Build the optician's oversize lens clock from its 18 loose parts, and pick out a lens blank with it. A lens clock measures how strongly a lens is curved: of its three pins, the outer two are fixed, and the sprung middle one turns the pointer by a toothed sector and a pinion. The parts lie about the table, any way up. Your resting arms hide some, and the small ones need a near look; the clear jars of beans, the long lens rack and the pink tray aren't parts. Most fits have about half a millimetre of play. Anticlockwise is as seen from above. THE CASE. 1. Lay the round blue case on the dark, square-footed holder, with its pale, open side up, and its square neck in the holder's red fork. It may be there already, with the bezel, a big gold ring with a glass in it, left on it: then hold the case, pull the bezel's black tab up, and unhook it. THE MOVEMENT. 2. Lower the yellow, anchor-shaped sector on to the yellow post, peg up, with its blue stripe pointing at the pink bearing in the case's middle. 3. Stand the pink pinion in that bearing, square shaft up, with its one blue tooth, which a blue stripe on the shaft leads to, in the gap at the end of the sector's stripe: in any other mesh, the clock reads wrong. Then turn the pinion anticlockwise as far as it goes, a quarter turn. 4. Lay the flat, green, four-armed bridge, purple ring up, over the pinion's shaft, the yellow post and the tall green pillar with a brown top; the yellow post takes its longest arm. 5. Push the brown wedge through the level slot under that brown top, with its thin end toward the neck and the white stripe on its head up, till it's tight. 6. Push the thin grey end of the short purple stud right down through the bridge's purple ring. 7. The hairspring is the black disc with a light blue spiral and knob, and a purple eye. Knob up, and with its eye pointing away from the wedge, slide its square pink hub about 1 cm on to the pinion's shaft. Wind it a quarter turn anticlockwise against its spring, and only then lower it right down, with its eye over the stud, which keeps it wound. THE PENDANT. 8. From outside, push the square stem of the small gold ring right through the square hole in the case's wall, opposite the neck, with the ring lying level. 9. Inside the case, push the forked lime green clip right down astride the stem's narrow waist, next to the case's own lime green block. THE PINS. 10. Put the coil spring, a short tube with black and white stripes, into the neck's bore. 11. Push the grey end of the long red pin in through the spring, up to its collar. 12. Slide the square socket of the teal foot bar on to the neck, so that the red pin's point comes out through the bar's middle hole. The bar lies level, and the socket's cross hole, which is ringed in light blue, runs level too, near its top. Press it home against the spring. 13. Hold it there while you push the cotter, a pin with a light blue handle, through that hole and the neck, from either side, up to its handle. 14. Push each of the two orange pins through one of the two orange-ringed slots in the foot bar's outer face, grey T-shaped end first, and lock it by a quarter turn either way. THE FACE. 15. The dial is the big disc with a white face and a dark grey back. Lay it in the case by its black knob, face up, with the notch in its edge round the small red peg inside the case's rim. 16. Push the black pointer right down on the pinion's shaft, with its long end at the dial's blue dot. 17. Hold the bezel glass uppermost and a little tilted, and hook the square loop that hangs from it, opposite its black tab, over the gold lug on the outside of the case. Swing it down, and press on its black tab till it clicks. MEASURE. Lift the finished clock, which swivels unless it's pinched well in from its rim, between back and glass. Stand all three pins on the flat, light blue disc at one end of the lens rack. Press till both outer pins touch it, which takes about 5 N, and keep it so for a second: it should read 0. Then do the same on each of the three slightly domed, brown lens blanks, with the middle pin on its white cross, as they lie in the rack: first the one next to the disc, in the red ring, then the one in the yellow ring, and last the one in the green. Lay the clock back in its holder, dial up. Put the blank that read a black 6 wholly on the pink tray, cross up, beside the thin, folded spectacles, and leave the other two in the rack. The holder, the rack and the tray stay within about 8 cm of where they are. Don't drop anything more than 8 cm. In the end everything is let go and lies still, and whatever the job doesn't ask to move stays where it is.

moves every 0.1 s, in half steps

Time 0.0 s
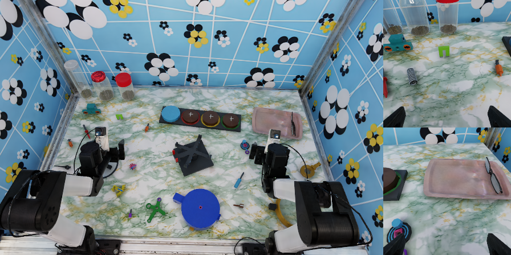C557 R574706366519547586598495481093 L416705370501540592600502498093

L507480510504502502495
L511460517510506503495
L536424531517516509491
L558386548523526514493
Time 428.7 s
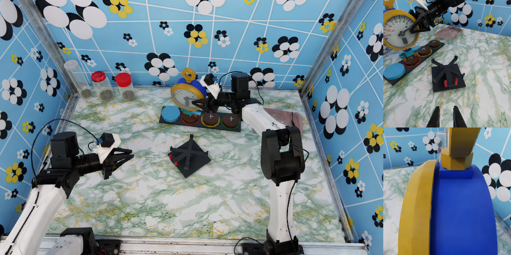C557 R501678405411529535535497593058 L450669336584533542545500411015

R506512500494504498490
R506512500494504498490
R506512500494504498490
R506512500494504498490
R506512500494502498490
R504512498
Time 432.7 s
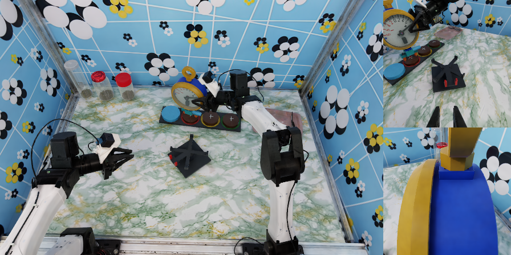C557 R501678406414535537540502592058 L450669336584533542545500411015

R498436494506494506490
R496436494511492507490
R494438494513490509490
R494438494513490509490
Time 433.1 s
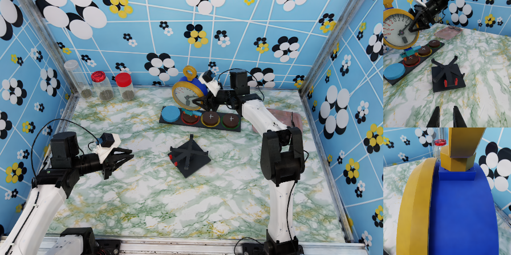C557 R502678406415537537541503591058 L450669336584533542545500411015

R492438495513490509490
R492438495515490509490
R492440495515490509490
R492444495515490511490
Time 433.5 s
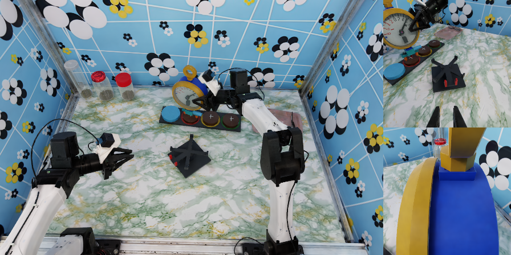C557 R502678406415538536541504591058 L450669336584533542545500411015

R492444497515490511490
R492446497515490511490
R492446497517492509490
R492450499517492509490
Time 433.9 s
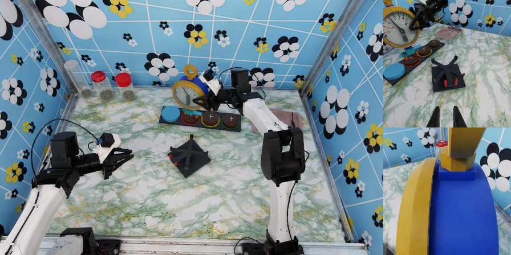C557 R502676405414537535539505592058 L450669336584533542545500411015

R492456499515494507490
R492458501514494505490
R494464502512498503490
R496470504512498503490
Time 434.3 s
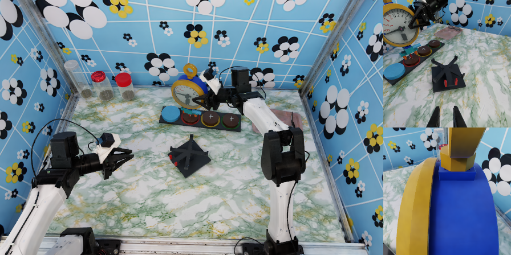C557 R501675405413535534538504593058 L450669336584533542545500411015

R496472502510500503490
R496474502510500503490
R496478502508500501490
R498486502
